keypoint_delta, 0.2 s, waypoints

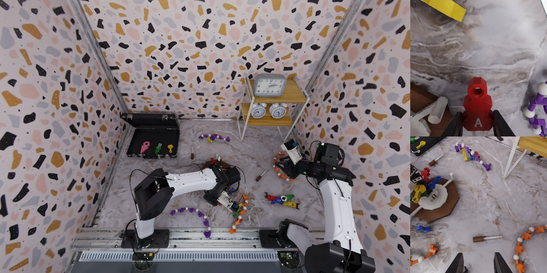R 344 641 388, -45 65 61, 80 0 59, 29. L 61 818 286, 1 100 1, -60 1 -80, 33. Camera 879, 2 77 64, 100 -2 0

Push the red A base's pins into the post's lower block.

R500500500496500497503500503 L500502500521499527482500475
